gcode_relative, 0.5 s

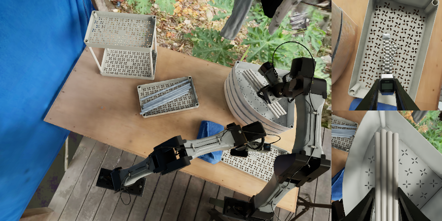R 469 -230 202, 31 27 -91, 68 -73 1, 46. L 248 -209 60, 1 -41 -91, -100 -2 0, 33. Camera 20 89 1021, 32 7 -94, 21 -98 1

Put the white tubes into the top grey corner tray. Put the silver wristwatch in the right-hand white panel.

T1 G91 G1 X-0.8 Y-0.9 Z-6.6 A0.0 B0.0 C0.0 S38.6
T2 G91 G1 X-3.3 Y-2.7 Z-5.6 A-0.5 B-0.1 C0.4 S22.8
